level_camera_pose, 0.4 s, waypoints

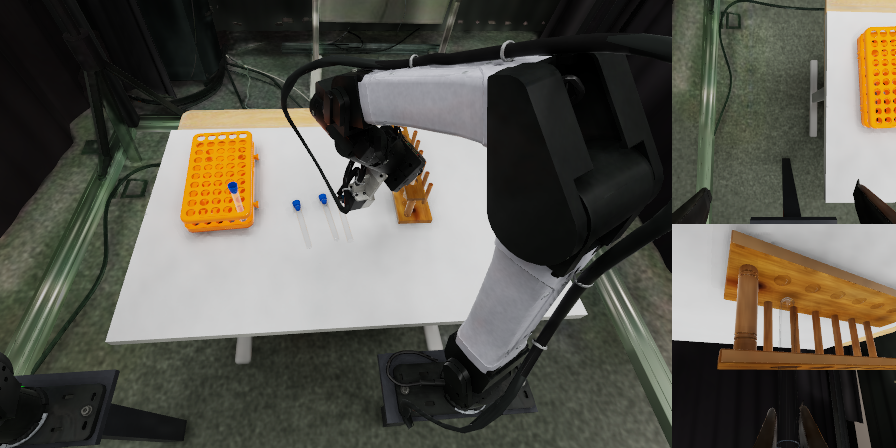R 152 432 417, 63 68 37, -48 -3 88, 13. L -474 255 308, -1 90 44, 100 -3 8, 92. Camera 551, 3 83 56, 100 -3 0
R538608354563568537452497588013 L381564327499590544600497508092

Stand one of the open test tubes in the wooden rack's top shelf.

R537612354564568535452500588000
